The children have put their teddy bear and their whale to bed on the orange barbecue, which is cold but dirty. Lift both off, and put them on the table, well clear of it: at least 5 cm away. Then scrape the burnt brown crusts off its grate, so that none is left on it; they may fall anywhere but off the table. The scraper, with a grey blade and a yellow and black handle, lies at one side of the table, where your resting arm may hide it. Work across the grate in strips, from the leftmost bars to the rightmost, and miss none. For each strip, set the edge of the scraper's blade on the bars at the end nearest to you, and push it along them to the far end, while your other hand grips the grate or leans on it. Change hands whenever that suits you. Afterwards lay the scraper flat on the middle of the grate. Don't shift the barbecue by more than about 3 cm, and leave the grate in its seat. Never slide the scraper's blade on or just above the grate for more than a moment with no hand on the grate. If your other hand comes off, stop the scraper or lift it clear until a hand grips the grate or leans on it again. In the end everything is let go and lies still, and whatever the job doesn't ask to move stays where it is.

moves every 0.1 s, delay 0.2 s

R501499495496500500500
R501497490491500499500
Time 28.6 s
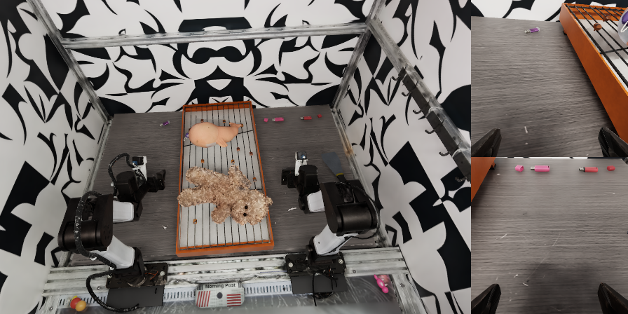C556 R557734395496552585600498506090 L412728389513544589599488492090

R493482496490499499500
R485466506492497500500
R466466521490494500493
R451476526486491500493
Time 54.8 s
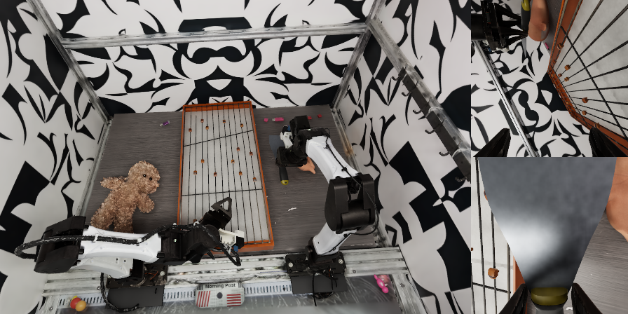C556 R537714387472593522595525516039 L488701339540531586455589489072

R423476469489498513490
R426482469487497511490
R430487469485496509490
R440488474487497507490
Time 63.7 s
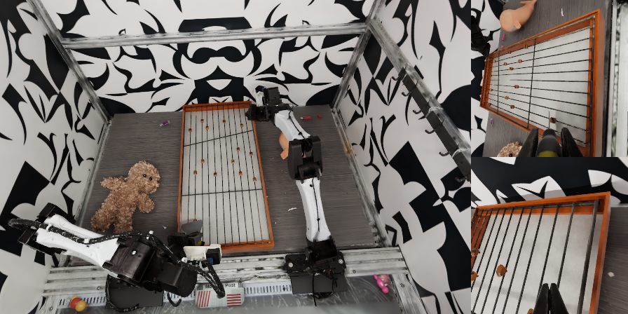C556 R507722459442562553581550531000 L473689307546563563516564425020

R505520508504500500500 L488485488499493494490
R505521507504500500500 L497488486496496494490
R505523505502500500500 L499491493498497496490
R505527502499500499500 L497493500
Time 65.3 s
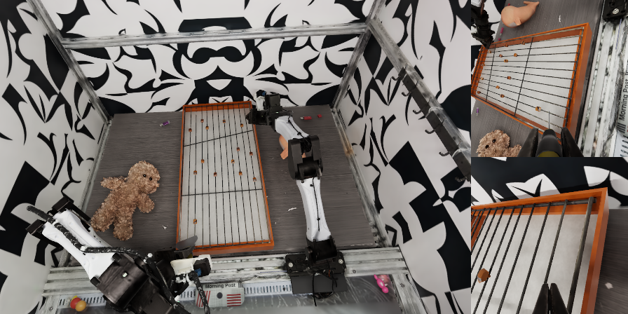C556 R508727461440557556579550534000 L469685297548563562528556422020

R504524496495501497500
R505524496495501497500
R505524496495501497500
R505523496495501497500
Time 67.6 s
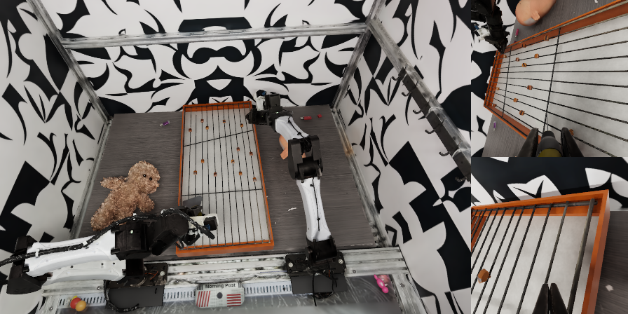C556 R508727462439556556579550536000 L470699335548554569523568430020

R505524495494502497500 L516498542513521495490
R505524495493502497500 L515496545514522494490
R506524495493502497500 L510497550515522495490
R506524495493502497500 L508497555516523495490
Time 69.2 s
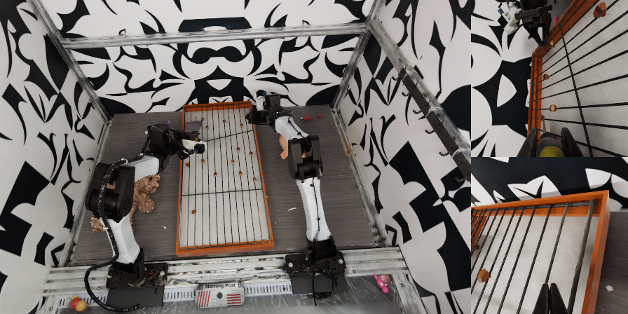C556 R508727462439556556579550536000 L459710422564535568505587450020

R506524495493502497500 L497445491510506497490
R506524495493502497500 L507435455505505496490
R505524495494502497500 L520441420501506496490
R505524495493502497500 L527441405503505495490
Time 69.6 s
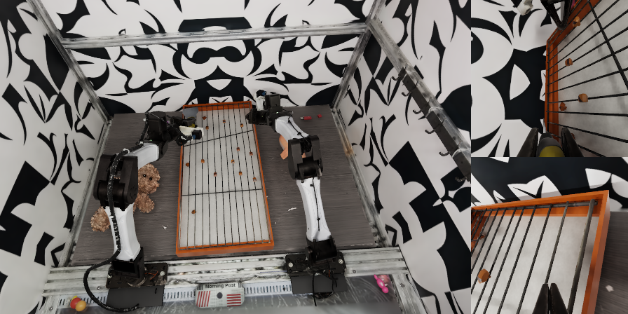C556 R508727462439556556579550536000 L454706432561533572506589454020

R505524495493502497500 L531457401504504494490
R506524495493502497500 L528479402501502495490
R505524495493502497500 L522495404498499495490
R505524495493502497500 L518499406497497496490
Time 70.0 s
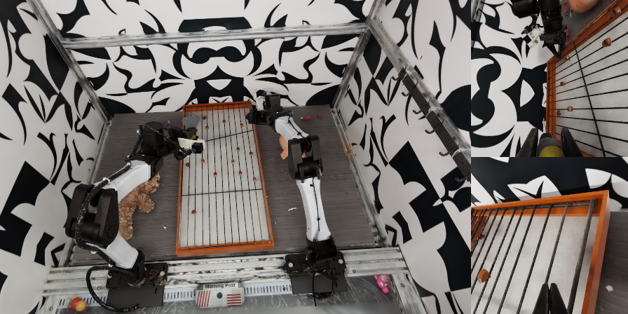C556 R508727462439556556579550536000 L461692403563533570506588453020

R505524495493502497500 L516497408497495495490
R506524495493502497500 L515495410497494494490
R506524495493502497500 L512496417497493494490
R505524495493502497500 L509500424496492494490
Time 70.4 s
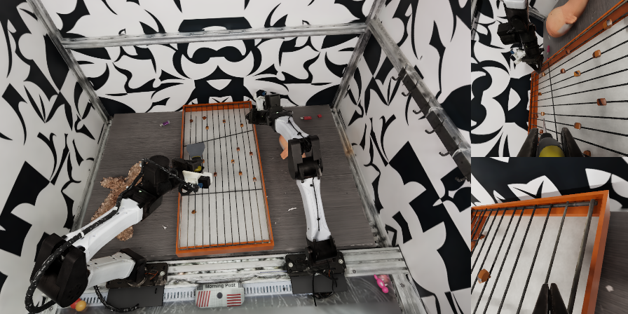C556 R508727462439556556579550536000 L469692370562536569506586450020

R505524495493502497500 L503504434494491495490
R505524495493502497500 L499507442494489495490
R505524495493502497500 L495509449493488496490
R505524495493502497500 L494510452493488496490
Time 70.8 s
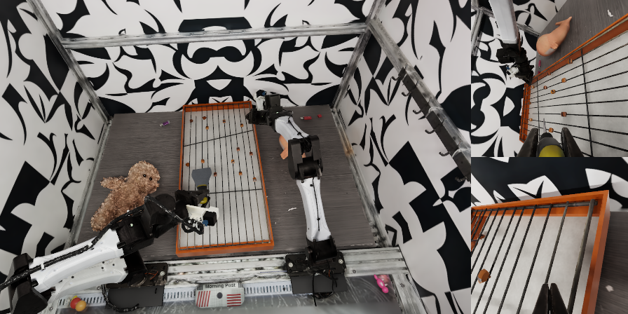C556 R508727462439556556579550536000 L475691341564536568507585447020

R505524495493502497500 L492509453494487496490
R506524495493502497500 L492504453495487494490
R506524495493502497500 L494496453496488492490
R505524495493502497500 L495495455496489491490
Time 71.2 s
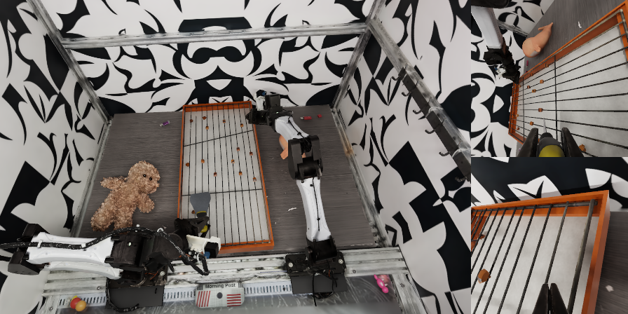C556 R508727462439556556579550536000 L476695320562542567505582444020

R505524495493502497500 L496499457497491492490
R505524495493502497500 L497504458497493494490
R505524495493502497500 L498510462498495495490
R505524495493502497500 L499514464498496497490
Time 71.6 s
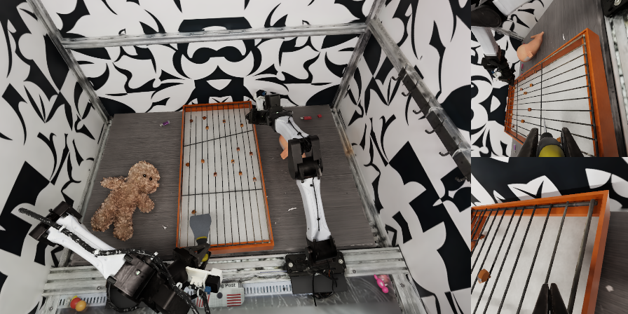C556 R508727462439556556579550536000 L478695300562542567506582443020

R505524495493502497500 L499515472499498499490
R506524495493502497500 L500514477499499501490
R506524495493502497500 L499508490
R505524495493502497500 L498504497
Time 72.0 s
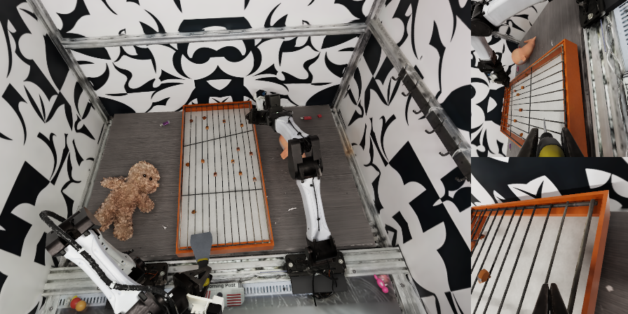C556 R508727462439556556579550536000 L480700286562542566505582444020

R505524495493502497500 L497502502
R505524495493502497500 L497502502
R505524495493502497500 L498502502
R505524495493502497500 L498502502
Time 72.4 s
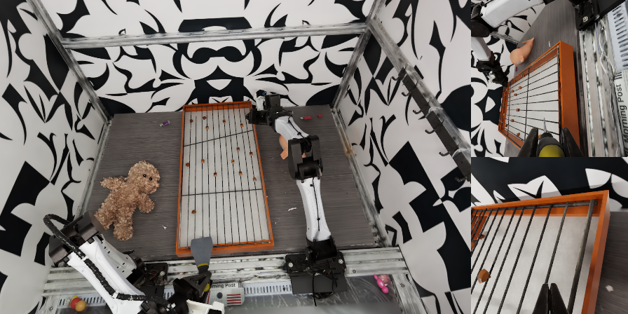C556 R508727462439556556579550536000 L480701284562542567506582443020

R505524495493502497500 L498502501
R506524495493502497500 L498502501
R506524495493502497500 L499502500
R505524495493502497500
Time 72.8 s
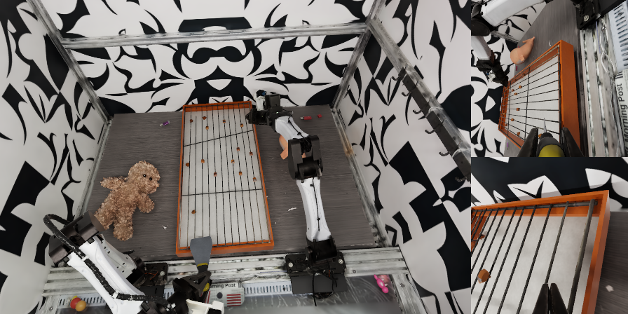C556 R508727462439556556579550536000 L479701285562542567506582443020

R505524495493502497500
R505524495493502497500
R505524495493502497500
R505524495493502497500
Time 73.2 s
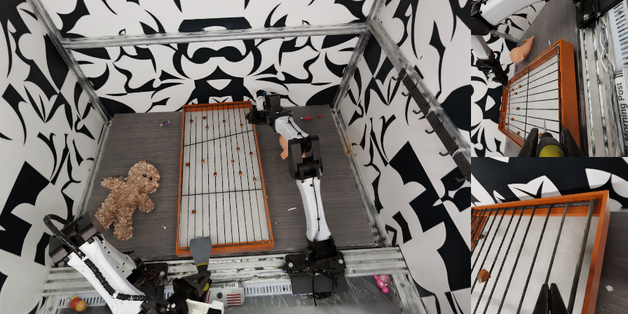C556 R508727462439556556579550536000 L479701285561542567506582443020

R505524495493502497500
R506524495493502497500
R506524495493502497500 L502507495498505497490
R505524495493502497500 L503515489497510494490
R505524495493502497500 L502519498498512495490
R505524495493502497500 L501515508499512497490
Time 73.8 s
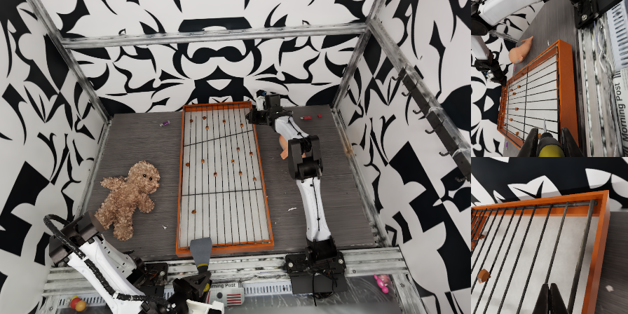C556 R508727462439556556579550536000 L479703284562543566505581442020

R505524495493502497500 L504506519499510497490
R505524495493502497500 L506502526498508498490
R505524495493502497500 L507502528499508498490
R506524495493502497500 L508502526499509499490
